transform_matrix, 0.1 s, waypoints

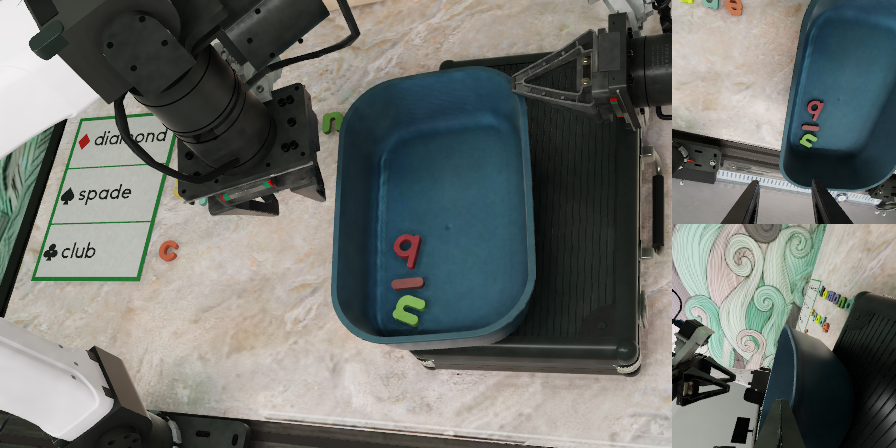R 320 -48 132, -1 100 -4, 24 -3 -97, 0. L 176 107 211, 2 -3 -100, 28 -96 3, 37. Camera -121 -205 779, 40 40 -83, 17 -92 -36
right matrix: 0.971 0.237 -0.013 0.320 0.022 -0.033 0.999 -0.048 0.237 -0.971 -0.037 0.132; gripper: 0.000
left matrix: 0.961 0.275 0.020 0.176 0.276 -0.961 -0.027 0.107 0.012 0.031 -0.999 0.211; gripper: 0.037

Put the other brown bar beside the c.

right matrix: 0.971 0.238 -0.013 0.320 0.022 -0.033 0.999 -0.048 0.238 -0.971 -0.037 0.132
left matrix: 0.984 0.179 0.022 0.167 0.179 -0.984 -0.022 0.069 0.017 0.025 -1.000 0.205
